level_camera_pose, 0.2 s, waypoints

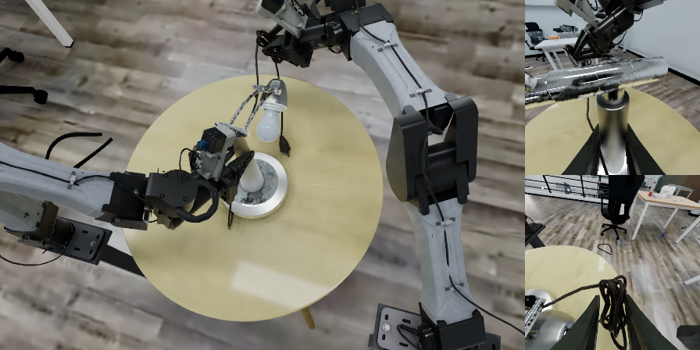R -57 574 556, -84 45 30, 28 -11 95, 34. L -113 603 326, 64 26 73, 74 3 -67, 31. Camera 774, -11 90 41, 99 13 0
R486644389416545530528489595034 L472651332564526573574503433031

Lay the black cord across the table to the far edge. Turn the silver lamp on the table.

R488644390416545531529488595006 L473644329569521569570501429017
